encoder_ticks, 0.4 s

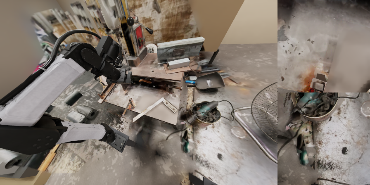R joints -13 78 99 -85 -5 -12, 277 -357 300, 46 -1 -89, 1 -100 1, 92. L joints -12 77 87 -76 -9 -23, 289 281 256, 44 9 -89, 23 -97 2, 92. Camera 53 3 549, 49 41 -77, 42 -88 -21
1900,2937,3178,1085,1992,1911,92,1916,2922,3042,1185,1941,1789,92

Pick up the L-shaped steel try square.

1900,2937,3178,1085,1992,1911,92,1671,3085,3031,1232,1810,1280,84
